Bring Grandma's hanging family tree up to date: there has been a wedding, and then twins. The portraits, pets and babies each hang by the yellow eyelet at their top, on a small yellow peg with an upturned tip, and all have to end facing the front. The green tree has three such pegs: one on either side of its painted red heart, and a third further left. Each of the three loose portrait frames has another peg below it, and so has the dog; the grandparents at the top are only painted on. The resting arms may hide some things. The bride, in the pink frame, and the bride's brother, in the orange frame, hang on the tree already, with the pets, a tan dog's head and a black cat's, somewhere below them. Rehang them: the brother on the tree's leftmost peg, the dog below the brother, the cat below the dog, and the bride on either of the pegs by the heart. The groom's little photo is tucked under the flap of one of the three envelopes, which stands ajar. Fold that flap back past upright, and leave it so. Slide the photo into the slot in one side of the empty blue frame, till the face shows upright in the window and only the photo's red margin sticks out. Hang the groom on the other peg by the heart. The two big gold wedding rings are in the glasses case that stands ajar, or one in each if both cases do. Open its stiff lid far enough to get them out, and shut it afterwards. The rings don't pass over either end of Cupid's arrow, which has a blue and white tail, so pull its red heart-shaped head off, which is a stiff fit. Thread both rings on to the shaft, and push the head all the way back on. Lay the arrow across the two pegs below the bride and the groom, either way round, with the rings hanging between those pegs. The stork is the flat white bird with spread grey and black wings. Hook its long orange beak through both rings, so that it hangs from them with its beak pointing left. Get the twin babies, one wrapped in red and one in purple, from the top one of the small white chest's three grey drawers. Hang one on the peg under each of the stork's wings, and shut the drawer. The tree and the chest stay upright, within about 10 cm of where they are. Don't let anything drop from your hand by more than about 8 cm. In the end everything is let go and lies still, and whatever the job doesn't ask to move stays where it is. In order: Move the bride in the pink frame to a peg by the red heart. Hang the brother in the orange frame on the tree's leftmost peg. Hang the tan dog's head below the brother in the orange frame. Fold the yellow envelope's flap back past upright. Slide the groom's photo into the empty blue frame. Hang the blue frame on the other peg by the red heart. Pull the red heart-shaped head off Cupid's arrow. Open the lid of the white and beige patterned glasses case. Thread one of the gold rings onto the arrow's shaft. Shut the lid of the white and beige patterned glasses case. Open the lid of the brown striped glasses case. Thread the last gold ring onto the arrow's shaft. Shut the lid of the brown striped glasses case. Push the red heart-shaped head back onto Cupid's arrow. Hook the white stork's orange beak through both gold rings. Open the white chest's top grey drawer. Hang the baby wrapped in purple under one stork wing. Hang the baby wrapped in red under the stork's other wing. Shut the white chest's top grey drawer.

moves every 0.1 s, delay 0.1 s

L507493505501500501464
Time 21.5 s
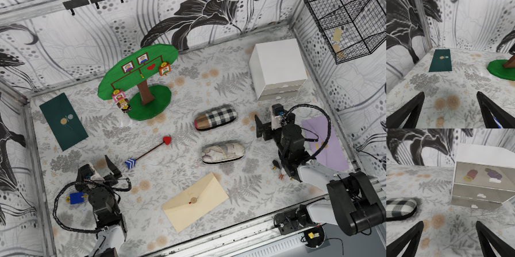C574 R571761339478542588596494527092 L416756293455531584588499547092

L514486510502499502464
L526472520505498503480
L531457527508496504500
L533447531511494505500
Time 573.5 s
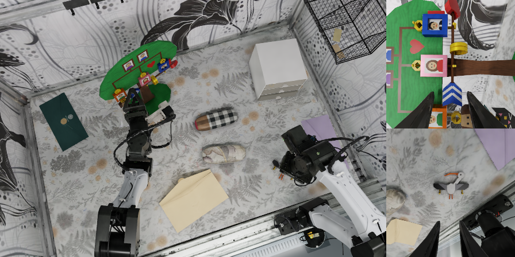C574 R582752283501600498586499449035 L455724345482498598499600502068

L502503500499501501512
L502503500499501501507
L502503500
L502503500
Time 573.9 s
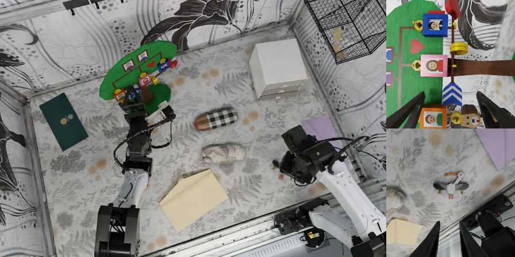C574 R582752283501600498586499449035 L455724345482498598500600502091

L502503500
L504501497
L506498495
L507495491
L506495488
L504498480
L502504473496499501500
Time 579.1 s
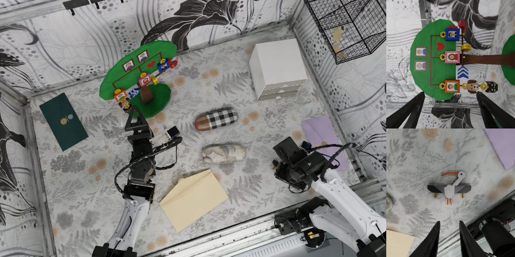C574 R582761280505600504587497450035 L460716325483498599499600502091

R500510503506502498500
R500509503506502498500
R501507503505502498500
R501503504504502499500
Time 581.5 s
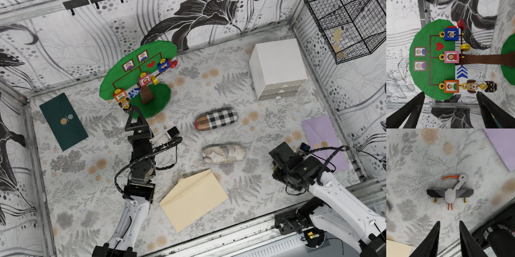C574 R582765281508599510586498449035 L460716325483499599499600501091

R499516499
R498514502
R496513504
R498514503
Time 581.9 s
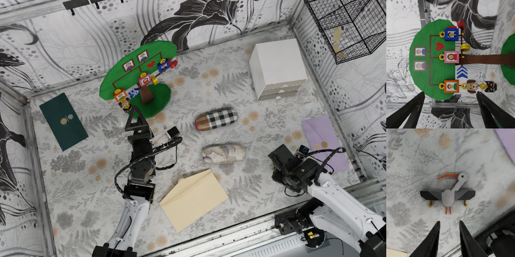C574 R582770280509599510586498448035 L460716325483499599499600501091

R498512503
R498509503
R498508503
R499509503
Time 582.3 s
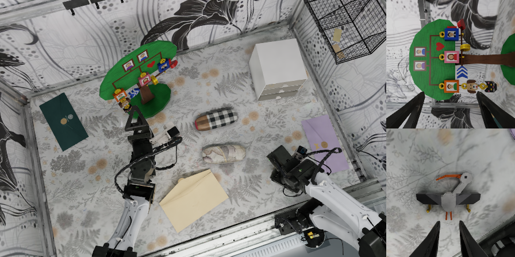C574 R582773280509599510586498448035 L460716325483499599499600501091

R500510503
R500508502
R499505502
R499502502
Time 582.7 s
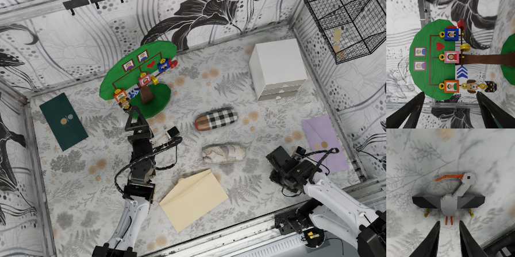C574 R582776281508599511586498448035 L460716325483499599499600501091

hold
hold
hold
hold
hold
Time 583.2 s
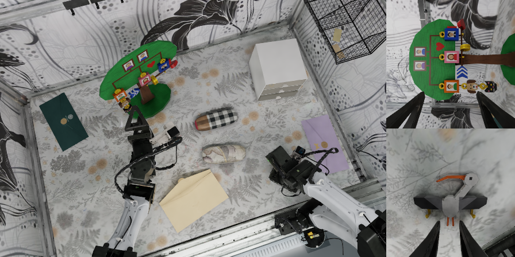C574 R582776281508599511586499448035 L460716325483499599499600501091

hold
hold
hold
R500501500 L500499493501500497500
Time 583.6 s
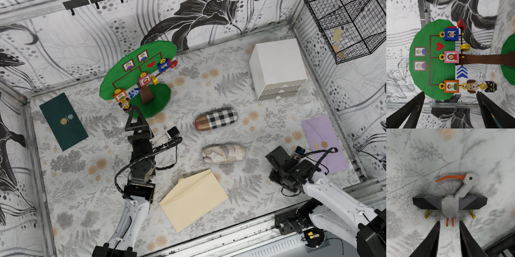C574 R582776281508599511586498449035 L460716325483499599499600501091

R500503500 L499499487501501493500
R500503500501500501466 L499496475503501486500
R500503500500500501465 L498490467505501479500
R500492500500500501485 L498488461506502475500
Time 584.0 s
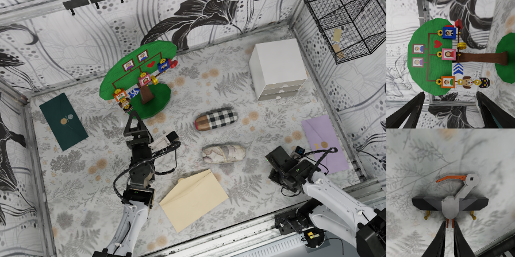C574 R582777281508599511586498449016 L460718322483501599502600499091

R500482500500500500489 L499489460505502472500
R500469500500500501489 L499493460504502471500
R498459501501500501489 L500496461503503470500
R488463507505497501490 L499500462503503471500
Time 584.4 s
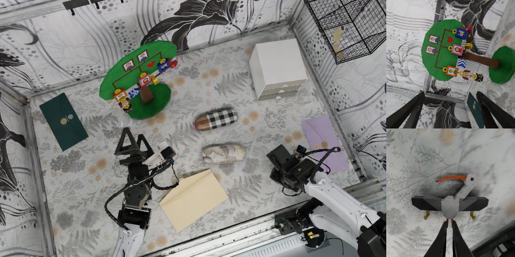C574 R582772282508599512586499449012 L458713307484498599529596506091

R478473512508494501490 L499502463502503471500
R480485510507494500490 L500504475500502478500
R475486516510495501490 L501504479500502480500
R470484523514496503490 L501505480499502482500
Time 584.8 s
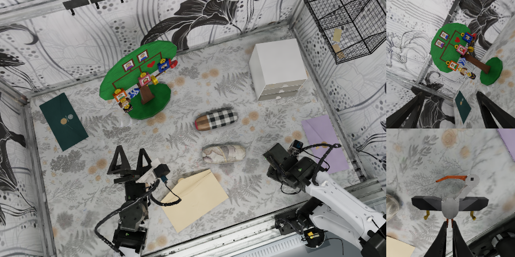C574 R577765284506598517589502455012 L457711296486497599550586510091

R465481527517495504490 L500507479499502483500
R460480531519495505490 L500504481499501485500
R459480532519495505490 L500504486499501487500
R460480532518495506490 L501507490498501490500
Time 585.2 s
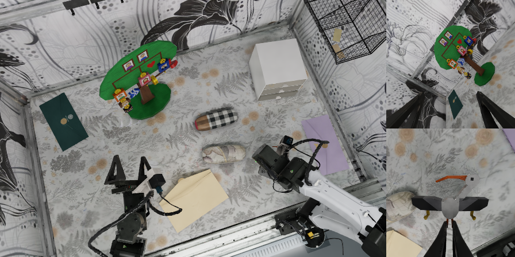C574 R568763290504596529593507464012 L457710289487497599564576510091

R458480532519495506490 L500508495498500493500
R456479533520494507490 L500506498498500496500
R457479531520493506490 L500504500498500497500
R455478532520492507490 L500503500
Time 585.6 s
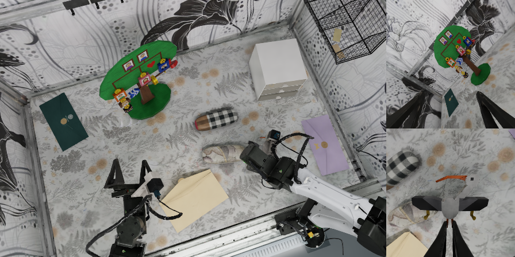C574 R558761297500590543595514472012 L457712287488499599568573509091

R453476532521491507490
R455477530520491507490
R453476531521491507490
R451475532521491507490
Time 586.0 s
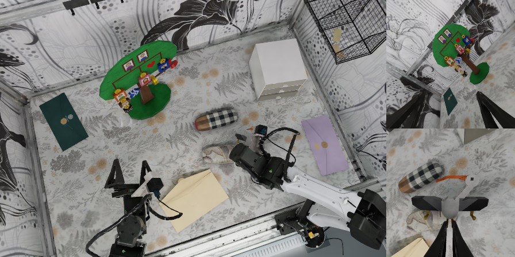C574 R549759303494584554597519482012 L457713287488501599568572508091

R453475530520491507490
R451474530521490508490
R449473530522490509490 L500498500
R452473527521491509490 L500498500
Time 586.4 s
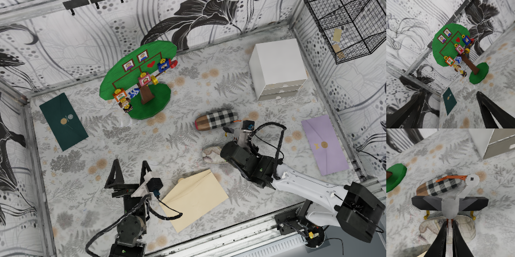C574 R538758311486574566597522495012 L457713287488501599569572508091

R450473527521490509490 L500498500
R448470529523489510490 L500498500
R452470526521490509490
R449470526522490510490
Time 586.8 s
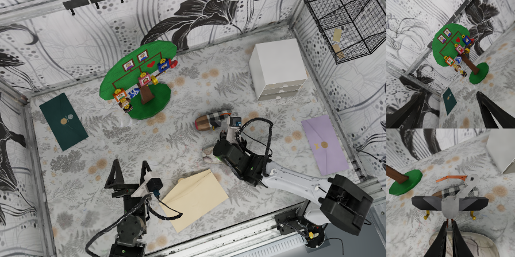C574 R527757318478563574597524509012 L457713287488501599569572508091

R447468527523489511490
R452469523521490511490
R451468524522489511490
R448466525523488511490
